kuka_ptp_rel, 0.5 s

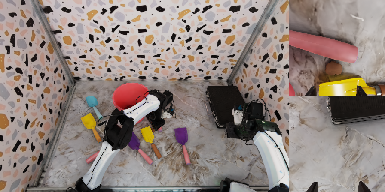R joints -13 65 55 -56 1 -7, 248 -370 162, 41 -11 -91, -14 -99 6, 49. L joints -42 139 124 -78 0 21, 346 0 57, -1 3 -100, -89 -46 0, 45. Camera -132 58 876, 65 0 -76, 0 -100 0

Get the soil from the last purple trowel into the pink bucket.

R: GRIP(49.7)
L: PTP_REL {A1 0.47, A2 0.54, A3 -2.06, A4 1.94, A5 -0.09, A6 0.64}
L: GRIP(45.2)
